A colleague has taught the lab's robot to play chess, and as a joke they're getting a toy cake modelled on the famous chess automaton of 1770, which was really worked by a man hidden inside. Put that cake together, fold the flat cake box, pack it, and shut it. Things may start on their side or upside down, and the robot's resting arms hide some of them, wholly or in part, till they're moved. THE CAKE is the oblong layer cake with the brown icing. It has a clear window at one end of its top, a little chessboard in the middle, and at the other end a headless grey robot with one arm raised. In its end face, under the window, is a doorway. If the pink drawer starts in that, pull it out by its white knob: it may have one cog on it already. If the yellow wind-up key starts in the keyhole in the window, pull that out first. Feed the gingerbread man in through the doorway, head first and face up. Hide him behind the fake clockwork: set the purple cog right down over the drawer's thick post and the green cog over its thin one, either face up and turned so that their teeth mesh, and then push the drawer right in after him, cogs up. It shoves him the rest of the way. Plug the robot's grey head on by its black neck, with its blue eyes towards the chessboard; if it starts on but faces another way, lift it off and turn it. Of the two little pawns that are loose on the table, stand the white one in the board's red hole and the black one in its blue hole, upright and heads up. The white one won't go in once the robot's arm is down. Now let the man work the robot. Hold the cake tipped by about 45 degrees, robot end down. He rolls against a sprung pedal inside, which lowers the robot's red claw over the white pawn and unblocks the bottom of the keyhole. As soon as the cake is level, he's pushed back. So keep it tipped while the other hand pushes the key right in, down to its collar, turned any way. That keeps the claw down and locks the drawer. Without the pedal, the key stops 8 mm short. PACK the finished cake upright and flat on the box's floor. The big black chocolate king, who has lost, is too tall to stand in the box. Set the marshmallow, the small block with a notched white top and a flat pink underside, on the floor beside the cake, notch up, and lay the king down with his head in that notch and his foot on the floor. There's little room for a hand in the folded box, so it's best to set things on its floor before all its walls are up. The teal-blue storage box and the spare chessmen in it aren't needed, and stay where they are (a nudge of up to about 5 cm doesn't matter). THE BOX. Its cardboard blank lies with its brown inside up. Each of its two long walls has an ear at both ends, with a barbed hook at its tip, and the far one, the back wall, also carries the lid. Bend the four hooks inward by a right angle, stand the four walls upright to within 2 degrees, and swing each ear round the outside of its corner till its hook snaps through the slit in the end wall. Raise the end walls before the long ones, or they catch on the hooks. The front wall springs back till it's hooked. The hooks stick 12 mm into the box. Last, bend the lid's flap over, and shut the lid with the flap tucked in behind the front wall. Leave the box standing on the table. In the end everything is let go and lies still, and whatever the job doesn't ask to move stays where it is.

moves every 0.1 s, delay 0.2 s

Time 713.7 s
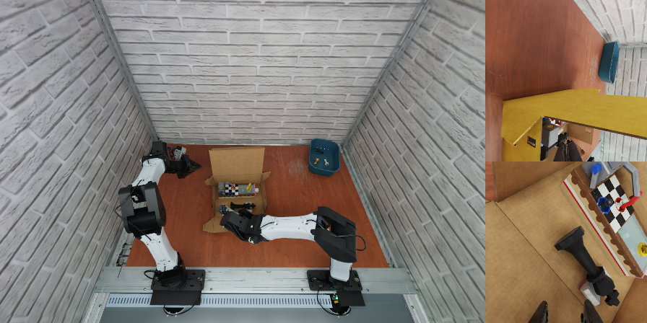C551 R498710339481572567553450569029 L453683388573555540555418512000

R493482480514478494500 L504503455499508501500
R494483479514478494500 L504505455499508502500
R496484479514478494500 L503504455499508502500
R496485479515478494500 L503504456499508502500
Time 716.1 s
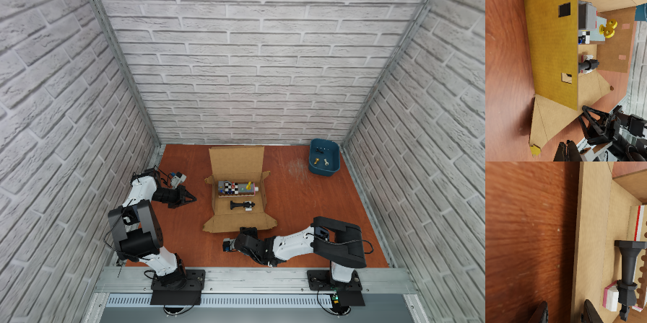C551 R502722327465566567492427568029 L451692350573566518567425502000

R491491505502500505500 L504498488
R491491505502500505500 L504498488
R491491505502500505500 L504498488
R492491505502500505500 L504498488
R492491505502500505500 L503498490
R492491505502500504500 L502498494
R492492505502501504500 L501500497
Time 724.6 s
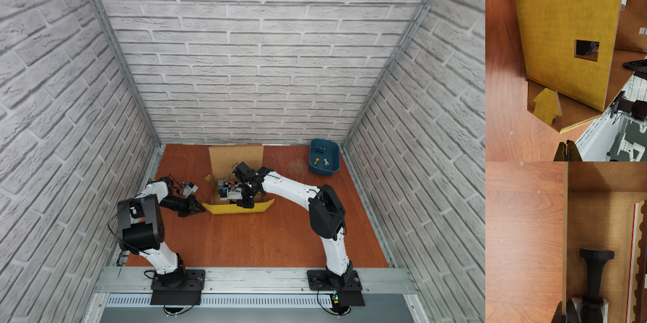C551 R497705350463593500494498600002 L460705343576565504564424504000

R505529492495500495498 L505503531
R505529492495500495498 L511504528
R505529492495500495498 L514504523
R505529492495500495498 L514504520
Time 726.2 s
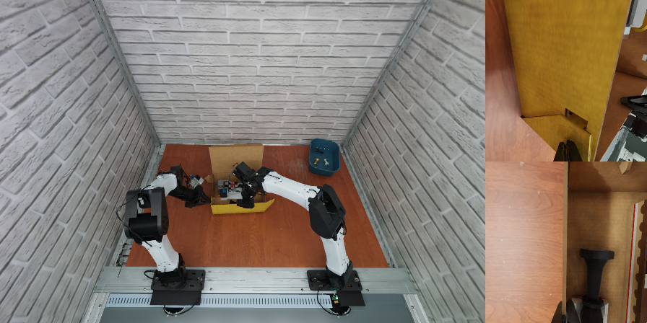C551 R498705350463593500494498600002 L465706354572569503569428508000

R505529492496500495498 L519493506505503494500
R505529492496500495498 L519493506505503494500
R505529492496500495498 L519493506505503494500
R505529492496500495498 L519493506504503494500
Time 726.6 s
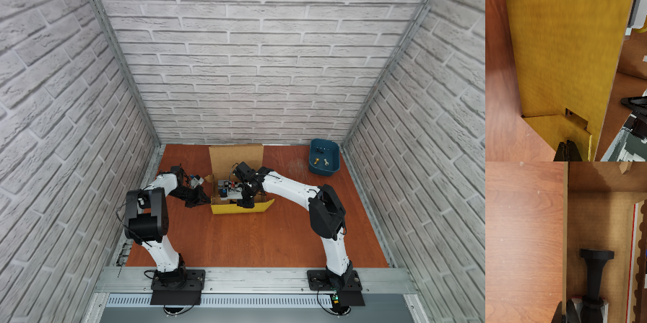C551 R498705350463593500494498600002 L465706354572570504569428509000

R505528492496500495498 L519493506504504494500
R505529492496500495498 L508498508505504494500
R505529492496500495498 L498503510505504494500
R505529492496500495498 L485499508504504494500
R505529492496500495498 L474495508503503495500
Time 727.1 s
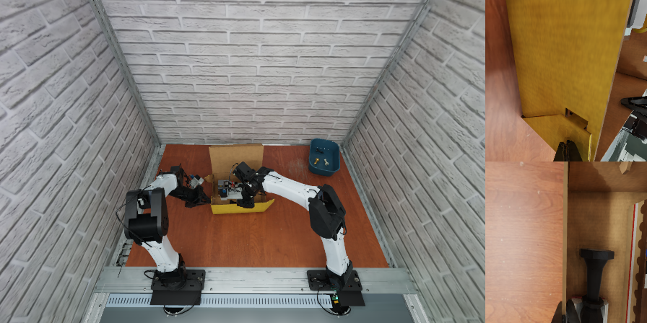C551 R498705350463593500494498600002 L465706354572569504569428508000

R505529492496500495498 L471490504504501497500
R505529492496500495498 L476488499504500499500
R505529492496500495498 L488489511503500499500
R505529492496500495498 L495488527503499500500
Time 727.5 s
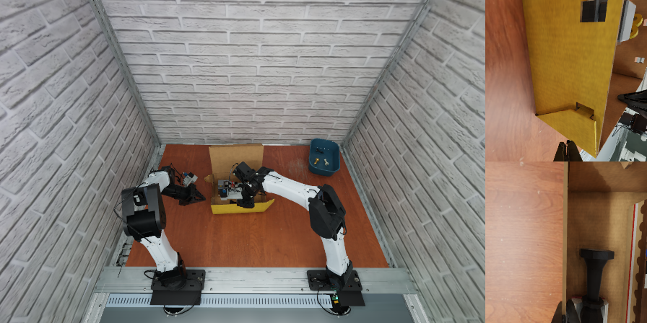C551 R498705350463593500494498600002 L458704357575566507566425505000

R505529492496500495498 L498487540504498500500
R505529492496500495498 L499493545502497500500
R505529492496500495498 L503498545
R505529492496500495498 L504499547499497499500
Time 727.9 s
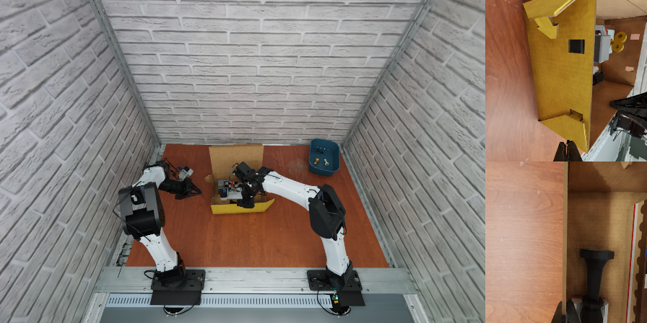C551 R498705350463593500494498600002 L454699364574566513566425501000

R505529492496500495498 L504500536
R505529492496500495498 L504501534499497499500
R505529492496500495498 L504501537
R505529492496500495498 L505502543
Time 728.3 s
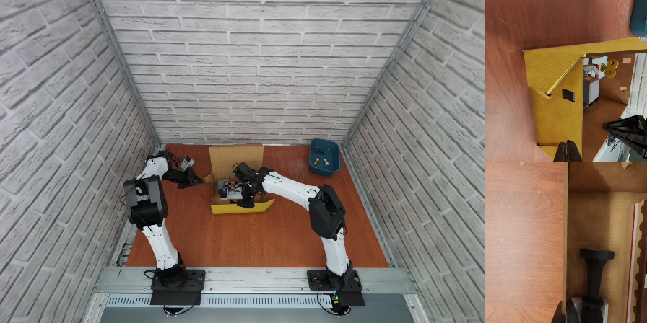C551 R498705350463593500494498600002 L455697377574565515566425501000

R505529492496500495498 L506503542499498500500
R505529492496500495498 L506508534498498500500
R505529492496500495498 L505512529497498499500
R505529492496500495498 L504522520497498500500
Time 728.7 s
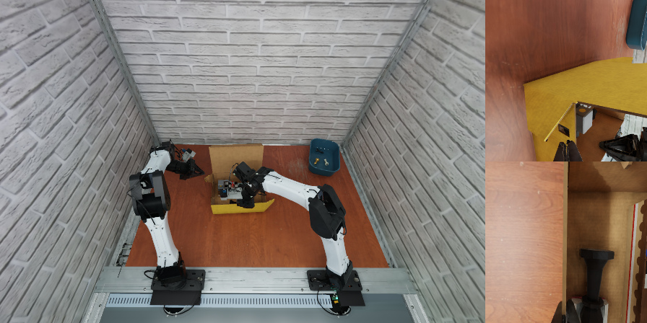C551 R498705350463593500494498600002 L455696389574565518566425500000

R505529492496500495498 L503531513497499500500
R505529492496500495498 L503534505
R505529492496500495498 L502536501
R505529492496500495498 L503529492
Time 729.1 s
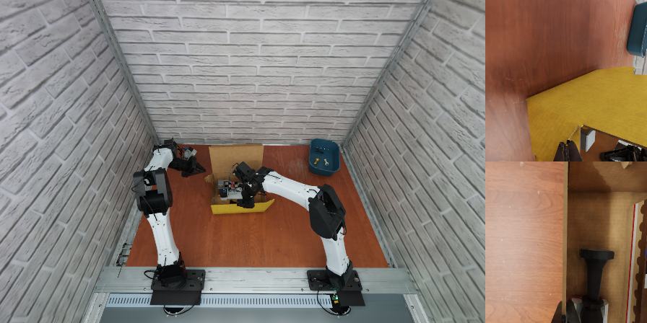C551 R498705350463593500494498600002 L456699393574565517566425503000

R505529492496500495498 L503521487
R505529492496500495498 L507512484
R505529492496500495498 L511500486504500501500
R505529492496500495498 L514492492506500501500
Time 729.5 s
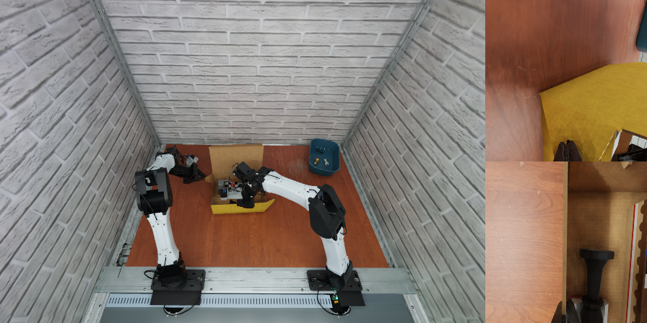C551 R498705350463593500494498600002 L457708388575565514565424507000

R505529492496500495498 L518492496505500501500
R505529492496500495498 L520494500504500501500
R505529492496500495498 L520495501503500501500
R505529492496500495498 L519494503
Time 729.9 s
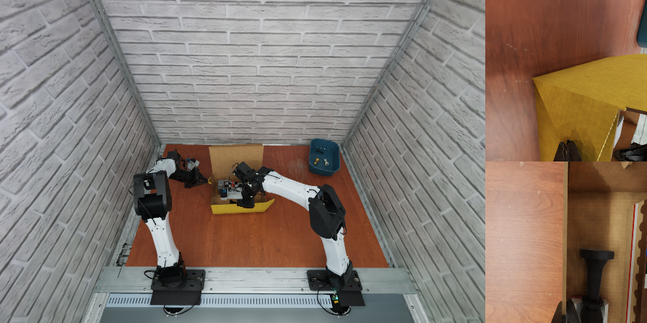C551 R498705350463593500494498600002 L460708383574565516565424505000

R505529492496500495498 L518493503
R505529492496500495498 L519492503
R505529492496500495498 L522491502
R505529492496500495498 L523490501502502499500
